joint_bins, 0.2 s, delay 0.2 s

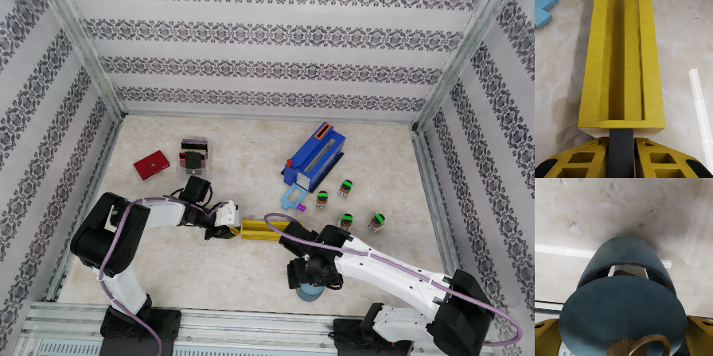R joints 56 75 51 -66 -1 47, 112 -139 100, 0 1 -100, 14 -99 -1, 74. L joints -21 103 45 -8 46 60, 274 77 30, 2 -76 -65, -100 0 -3, 12. Camera -121 -27 954, 53 2 -85, 5 -100 1

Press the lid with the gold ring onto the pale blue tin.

128 128 127 128 128 128 186 128 128 128 128 128 128 0
